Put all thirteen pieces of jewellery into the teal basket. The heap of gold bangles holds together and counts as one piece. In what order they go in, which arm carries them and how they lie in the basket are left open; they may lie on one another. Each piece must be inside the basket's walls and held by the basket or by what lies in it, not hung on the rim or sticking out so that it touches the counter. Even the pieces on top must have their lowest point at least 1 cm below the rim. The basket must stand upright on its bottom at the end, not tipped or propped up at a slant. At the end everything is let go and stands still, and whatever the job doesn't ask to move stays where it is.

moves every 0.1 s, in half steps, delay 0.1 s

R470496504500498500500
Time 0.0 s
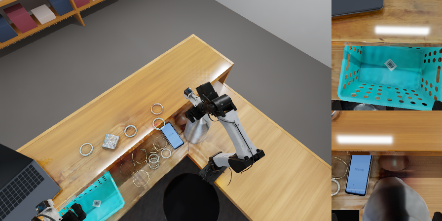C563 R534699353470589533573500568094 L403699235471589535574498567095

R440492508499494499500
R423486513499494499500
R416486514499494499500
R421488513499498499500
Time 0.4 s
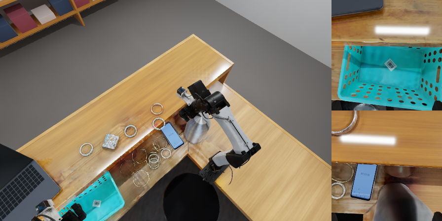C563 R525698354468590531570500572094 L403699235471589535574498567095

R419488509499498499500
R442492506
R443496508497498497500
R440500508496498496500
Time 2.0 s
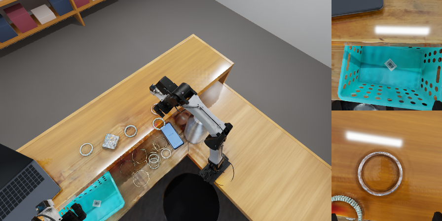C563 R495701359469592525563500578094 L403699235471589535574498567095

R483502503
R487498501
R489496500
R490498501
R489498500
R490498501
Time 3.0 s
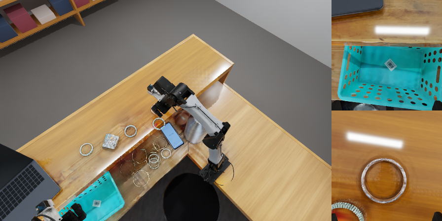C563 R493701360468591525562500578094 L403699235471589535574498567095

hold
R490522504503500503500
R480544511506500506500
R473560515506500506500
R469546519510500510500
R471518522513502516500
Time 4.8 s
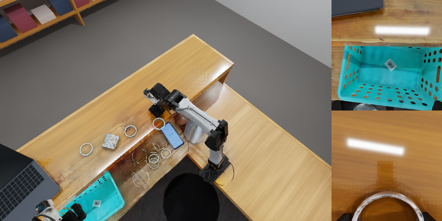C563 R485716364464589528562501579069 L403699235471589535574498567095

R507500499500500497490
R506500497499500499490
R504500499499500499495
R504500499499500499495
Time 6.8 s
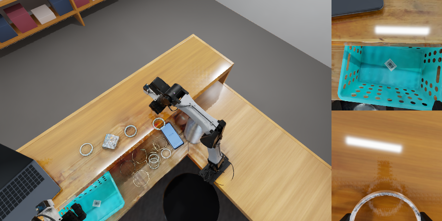C563 R486706364466590528562499578065 L403699235471589535574498567095

R500494497
R501496499
R501496499
R501496499
R501496499
R501496499
R501496499
R501496499
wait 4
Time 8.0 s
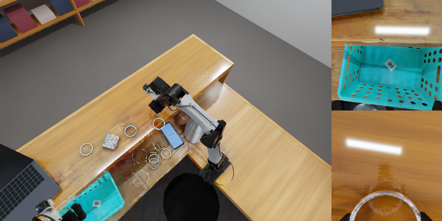C563 R486705365465589529562499578065 L403699235471589535574498567095

R490486473500490503500
R480474447501482507500
R477468436501478507500
R473472420503476509500
R473486418503476509500
R472502413501476507500
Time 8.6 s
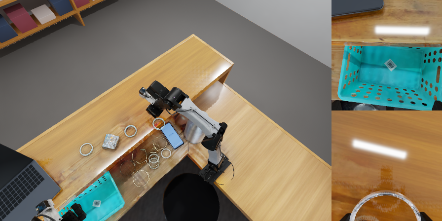C563 R481701355459587526554501584065 L403699235471589535574498567095

R474508439501482507500
R468508444503484509500
R465510442504484510500
R460512427504482510500
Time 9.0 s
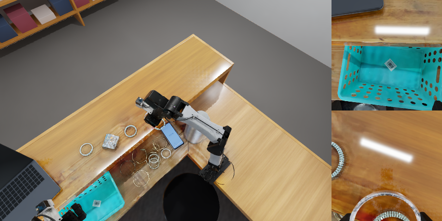C563 R478702343454586521545502589065 L403699235471589535574498567095

R468506442504486510500
R468502447504488513500
R467504446504490513500
R463510433505486511500
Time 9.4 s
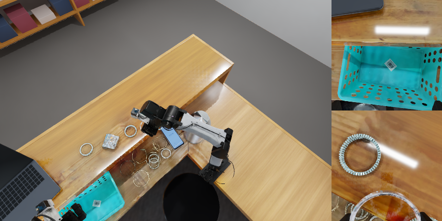C563 R473703332449584517535502594065 L403699235471589535574498567095

R468506444504490510500
R468508447504490510500
R468506447505492511500
R463510436505488511500
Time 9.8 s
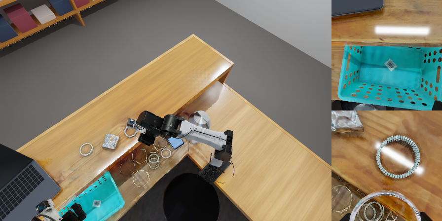C563 R468704320444582512526503597065 L403699235471589535574498567095

R470506449505490511500
R468506450505490511500
R468506447505492511500
R463508436507490513500
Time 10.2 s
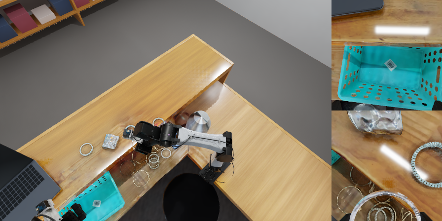C563 R464706309441580508517503598065 L403699235471589535574498567095

R470506446505490511500
R468510450505492511500
R464514451505492511500
R458518440507488513500
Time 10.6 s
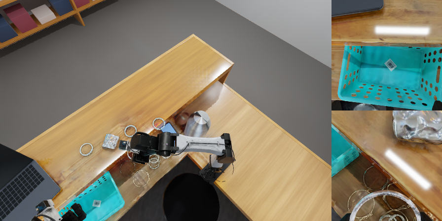C563 R459707298436577504508502600065 L403699235471589535574498567095

R464518449504490510500
R460526450506490509500
R451536450506490509500
R443550438507488507500
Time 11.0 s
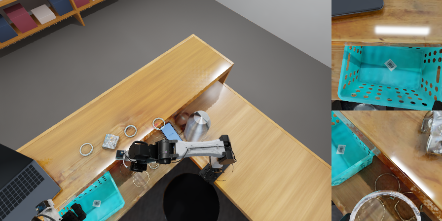C563 R455706289431573500500501600065 L403699235471589535574498567095

R453550451507490504500
R450552454506490506500
R445550458507488507500
R434552447508484511500
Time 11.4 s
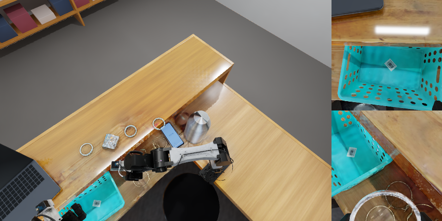C563 R450711279429571495493500600065 L403699235471589535574498567095

R447550454507486507500
R444552454507486507500
R440550455507484510500
R431556447508482511500
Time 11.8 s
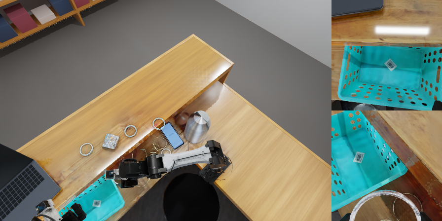C563 R443716272428568491486498599065 L403699235471589535574498567095

R443546455507484510500
R440540452505484511500
R434532452505482514500
R423536444504480516500
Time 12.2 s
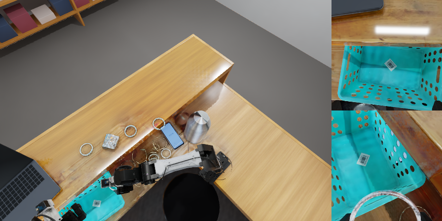C563 R436724265427568488479494598065 L403699235471589535574498567095

R441536454505484511500
R445550455507484507500
R445556458508484506500
R437560455510482507500
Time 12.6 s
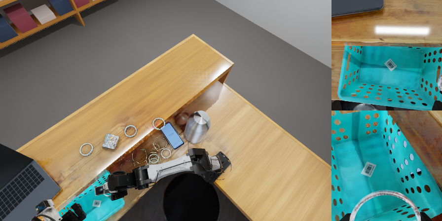C563 R428730259426565484472491596065 L403699235471589535574498567095

R437576455511484503500
R440586458514484497500
R451572467513488496500
R454574472514488495500
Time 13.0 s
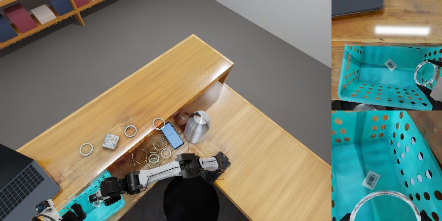C563 R418738253426565482466487593065 L403699235471589535574498567095

R456582475517490492500
R461578480514490492500
R471592484517492489500
R480598488516492487500
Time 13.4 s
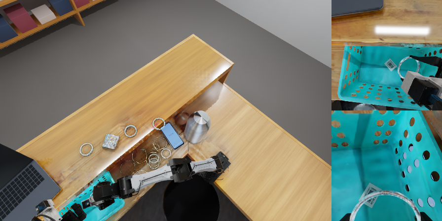C563 R410744249427566482461482591065 L403699235471589535574498567095

R480590488514494489500
R486578491513496490500
R492572494511496492500
R497568497510496493500
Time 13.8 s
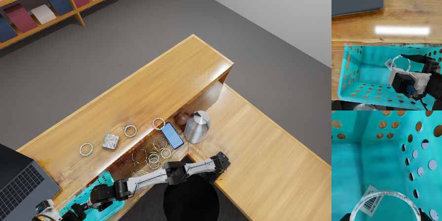C563 R406752247429568482458480589065 L403699235471589535574498567095

R496564499511498495500
R494562500510498496500
R493560498510498496500
R496560499510498496500
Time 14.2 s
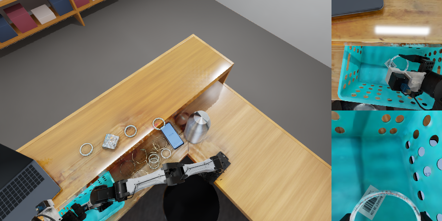C563 R405756247430569483457479588065 L403699235471589535574498567095

R496556499509498497500
R499556499507498496500
R499550499506500497514
R499548499506500497514
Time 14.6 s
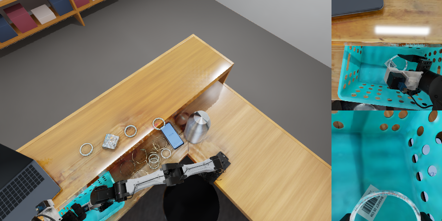C563 R405758247431570483456477587067 L403699235471589535574498567095

R499546499506500497509
R499546499506500497500
R500546500506500497500
R500546500506500497500
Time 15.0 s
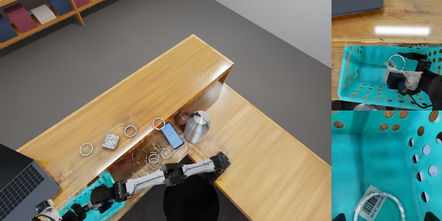C563 R405759247430570483456477587078 L403699235471589535574498567095

R500544500506500497500
R503536500504500496500
R504522501
R503508503
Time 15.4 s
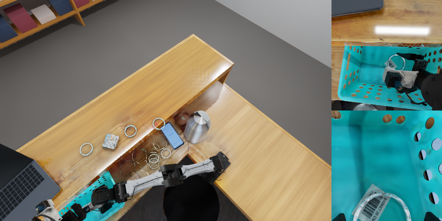C563 R405764246431571484456476586078 L403699235471589535574498567095

hold
R499494501
R499492501
R499492501
R499492501
R499494501
R499492501
R499494501
R499494501
R503470503499502499500
R508446506499502496500
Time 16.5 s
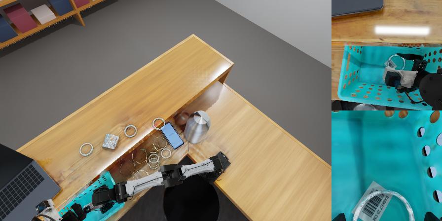C563 R405765247432571485455476586078 L403699235471589535574498567095

R523426509496504496500
R537418515494504494500
R556420521493506493500
R561402522490506498500
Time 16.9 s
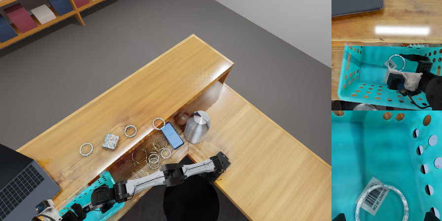C563 R408760247434574485455477586078 L403699235471589535574498567095

R561390522489506505500
R556386523486508511500
R537406517484506513500
R536414520484508513500
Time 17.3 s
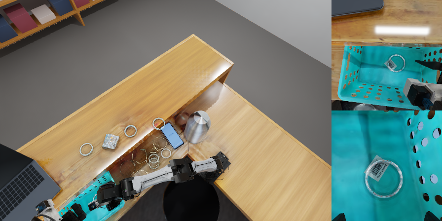C563 R419750251436575486456479587078 L403699235471589535574498567095

R541420525484510510500
R551426529484510507500
R553414532484512510500
R558408533486514514500
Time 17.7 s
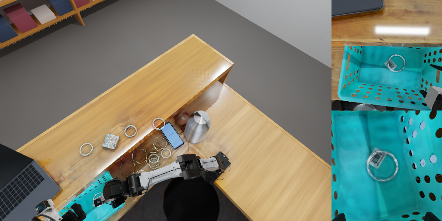C563 R427743254434574486460482590078 L403699235471589535574498567095

R563410536486516514500
R543428527489512511500
R543432530489514511500
R550440537490516510500
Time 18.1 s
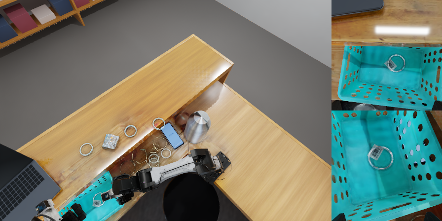C563 R436733257431571485464485592078 L403699235471589535574498567095

R570446546493518507500
R550444537493516510500
R548436537493518513500 L498500524501508501500
R555442542493518510500 L497498548506516503500
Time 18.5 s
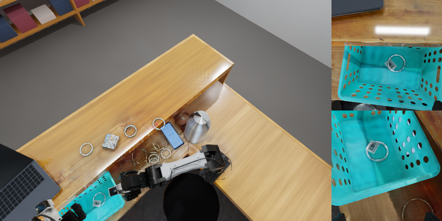C563 R445727262429569487469486594078 L403699236471589535574498567095

R570448549493520507500 L495498569507522504500
R553454540496516507500 L492494561507518504500
R556452540496518507500 L492490569511522506500
R562460543494518506500 L492486578514526506500
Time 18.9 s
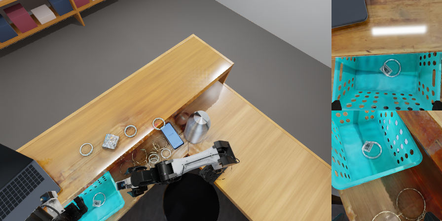C563 R453719266425565490476487596078 L402700243474589538579497561095

R577464548494520503500 L493486593515532507500
R562468540494516503500 L495488575514526506500
R560460542496518504500 L495490575514526506500
R566466545494518503500 L496486579515528507500
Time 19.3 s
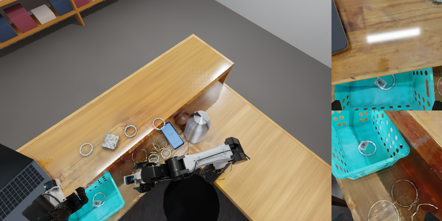C563 R462713271422563493482488598078 L401700253477586545586497551095

R580470551494520500500 L496484596515532507500
R563474542496518501500 L496488579514526506500
R563470542496518501500 L498490578514526506494
R567474543497518500500 L497490581514528506494
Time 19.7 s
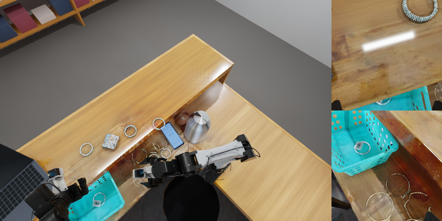C563 R471707276420560497488490599078 L400700264481584551591496541094

R580476548496520499500 L499486596515534507500
R564480540496516499500 L499490579514528506500
R566478542496518499500 L500496575513528504500
R567480543496518499500 L502496576514530506500
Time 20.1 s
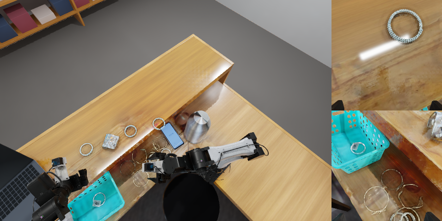C563 R480701280419558500494491599078 L399700275485581556595497530090

R580476548496520499500 L500496592517534506500
R564478540497518500500 L503498575514528506500
R567476541497518500500 L505506565513528504500
R567478541496518499500 L505508559513528504500
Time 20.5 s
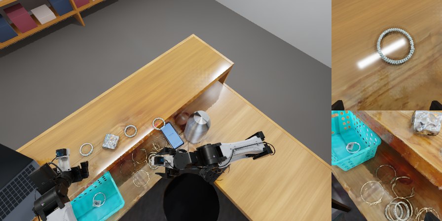C563 R490696285418557505500493600078 L399702285491579561598498518090

R579468546494520500500 L503510567514530506500
R563466539496518504500 L505508557513524504500
R566460539494518506500 L505502540511518503500
R570464541496518504500 L507492524510512502500
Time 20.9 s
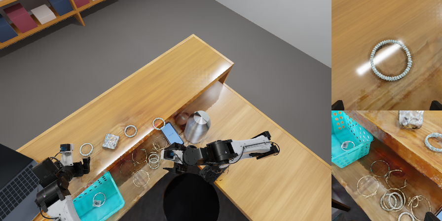C563 R499692290418556509507494600078 L398705292495577564600499509090

R579462546496520501500 L507490518507508502500
R565468538497518503500 L507494516506508500500
R566468539496518501500 L505494514506508500500
R566476536496518501500 L504494513506506500500
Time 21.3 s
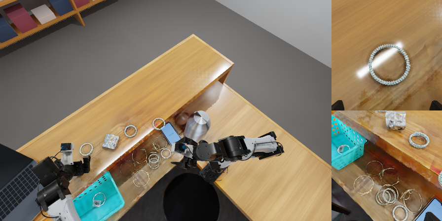C563 R508685294417554513513496599078 L398704293496576565600499506090

R567474538496518501500 L503498511
R565476535496516501500 L501500507
R548484529497512500500
R539488523497512500500
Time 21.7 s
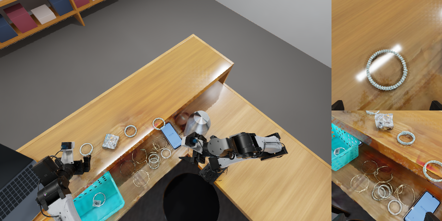C563 R517680299416552517519498598078 L399704295498574567600499504090

R535494516497508497500
R537490515497508500500
R535486516497508503500
R532488516497506503500
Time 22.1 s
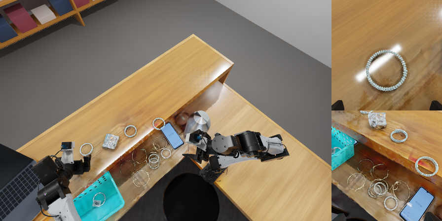C563 R520679301417553520522498598078 L399704295498574567600499504090

R531490515496508501500
R528490509496504501500
R527490505
R523494503497500503500
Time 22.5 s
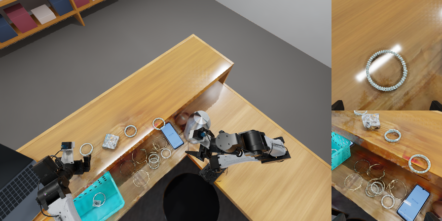C563 R523677303418553523526499597078 L399704295498574567600499504090

R520496500
R514496495
R511498497
R510498496
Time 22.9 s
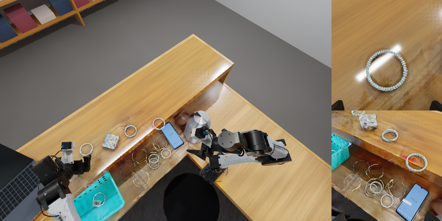C563 R525677304418552524528500596078 L399704295498574567600499504090

R510498496
R509498497
R507498499
hold
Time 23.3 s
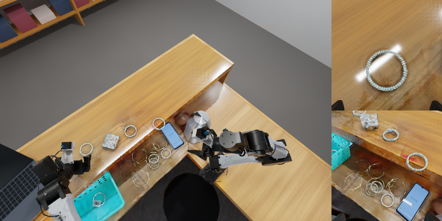C563 R526677304418552523527500596078 L399704295498574567600499504090

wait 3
L498514518
L497530537
L496546554
L493558562
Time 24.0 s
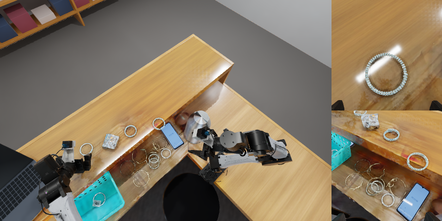C563 R526677304417552522526500596078 L399705297499574567600499503090

L491552551
L491544539
L491532525
L493528518
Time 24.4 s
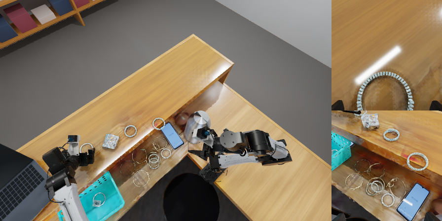C563 R526677304417552522526500596078 L399711305499574568600499502090

L496528510496496499495
L497530506496496499495
L499526501494496497490
L499524501496498499490
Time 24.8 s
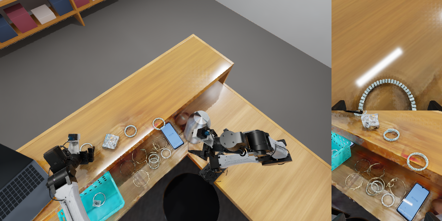C563 R526677304417552522526500596078 L398712307498573568600500503084

L500522500494498497490
L500522500494498497490
L500522500494498497490
L501518499496498499490
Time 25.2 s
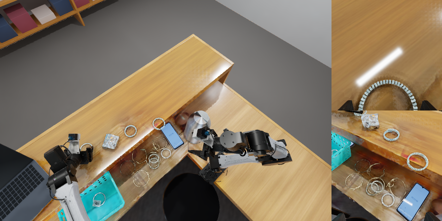C563 R526677304417552522526500596078 L398713307498573568600500503069

L501512499497498500490
L500502500500500500490
L500502497497500500490
L501502496497500500495
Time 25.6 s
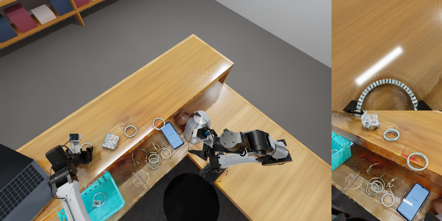C563 R526677304417552522526500596078 L398715308498574567600500504063

L501502496497500500495
L501482496497500500495
L501464496497500500505
L500438497
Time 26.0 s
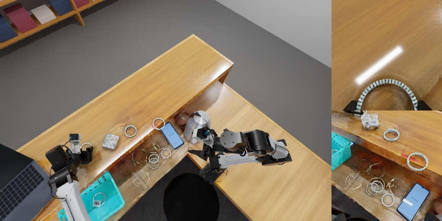C563 R526677304417552522526500596078 L398714307498575567600499504063

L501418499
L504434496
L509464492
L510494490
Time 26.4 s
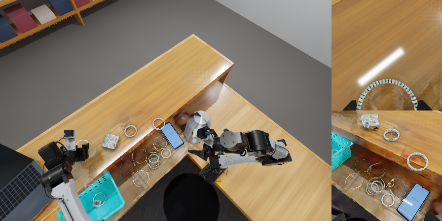C563 R526677304417552522526500596078 L397704308496574567600501505061

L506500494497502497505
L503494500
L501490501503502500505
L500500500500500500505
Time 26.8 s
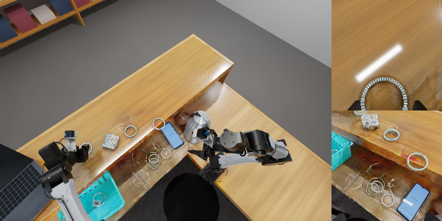C563 R526677304417552522526500596078 L398705307498576565600499505055

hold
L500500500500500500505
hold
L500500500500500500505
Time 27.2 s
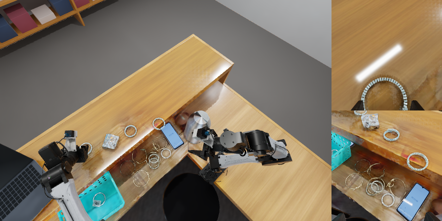C563 R526677304417552522526500596078 L398705307498576565600499505049

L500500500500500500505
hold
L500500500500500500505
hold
